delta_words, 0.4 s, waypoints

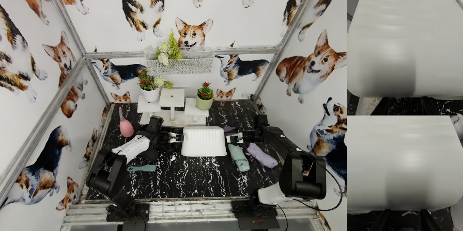R 273 728 453, -80 52 30, -9 -60 80, 41. L 22 734 450, 82 52 23, -9 52 -85, 40. Camera 885, -2 76 64, 100 2 0

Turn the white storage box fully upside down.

R left 23 up 14 near 13 tipaway 19 ccw 4 tipleft 4 close 1 L right 20 up 16 near 14 tipaway 19 cw 4 tipright 3 close 1
